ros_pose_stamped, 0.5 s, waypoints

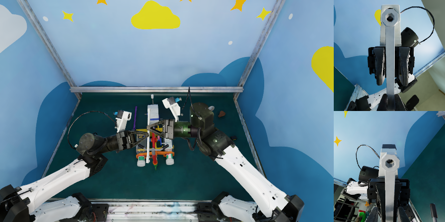R 217 -9 380, 14 98 -14, 56 -19 -81, 24. L 199 11 362, 9 -96 27, -56 18 81, 8. Camera -99 -61 871, 63 -1 -78, -1 -100 0
right_pose: {position: {x: 0.2172, y: -0.0093, z: 0.3799}, orientation: {x: -0.733, y: -0.180, z: -0.242, w: 0.610}}
right_gripper: {position: 0.0236}
left_pose: {position: {x: 0.1989, y: 0.0109, z: 0.3617}, orientation: {x: 0.586, y: -0.142, z: 0.262, w: 0.753}}
left_gripper: {position: 0.0083}

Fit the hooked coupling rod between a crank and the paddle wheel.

right_pose: {position: {x: 0.2153, y: -0.0233, z: 0.3798}, orientation: {x: -0.736, y: -0.179, z: -0.239, w: 0.607}}
right_gripper: {position: 0.0240}
left_pose: {position: {x: 0.1990, y: 0.0109, z: 0.3615}, orientation: {x: 0.586, y: -0.142, z: 0.262, w: 0.753}}
left_gripper: {position: 0.0000}
